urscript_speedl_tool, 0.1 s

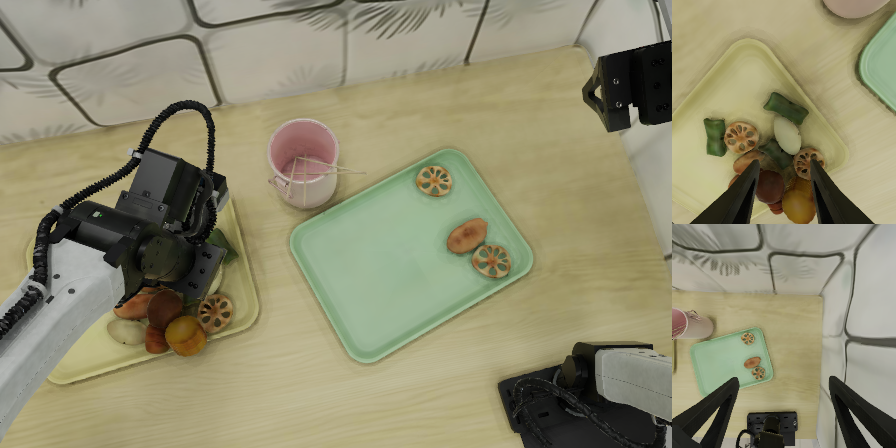R 301 492 309, -10 88 47, 97 -2 24, 94. L -187 729 181, 7 99 15, 92 -1 -40, 51. Camera 797, 0 95 31, 100 0 0

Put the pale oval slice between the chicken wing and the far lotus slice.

speedl(in_tool([0.000, 0.000, 0.000, 0.00, 0.00, 0.00]), a=5) # right
rq_move(0) # right
speedl(in_tool([0.005, -0.005, 0.062, 0.00, 0.00, 0.00]), a=5) # left
rq_move(125) # left
